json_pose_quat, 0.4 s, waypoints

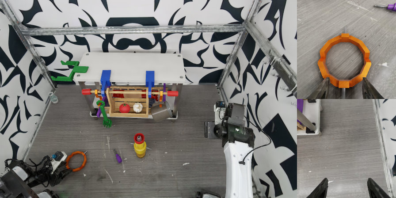R 268 -362 222, 57 -5 -82, -8 -100 1, 65. L 178 315 29, 55 -50 -67, -67 -74 1, 52. Camera -110 -83 889, 63 0 -77, -1 -100 -1
{"right": {"position": [0.268, -0.362, 0.222], "rotation": [0.016, 0.954, -0.038, 0.297], "gripper": 0.065}, "left": {"position": [0.178, 0.315, 0.029], "rotation": [0.150, 0.853, -0.327, 0.378], "gripper": 0.052}}

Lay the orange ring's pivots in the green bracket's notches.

{"right": {"position": [0.269, -0.362, 0.223], "rotation": [0.010, 0.954, -0.033, 0.298]}, "left": {"position": [0.179, 0.316, 0.029], "rotation": [0.139, 0.852, -0.329, 0.382], "gripper": 0.012}}
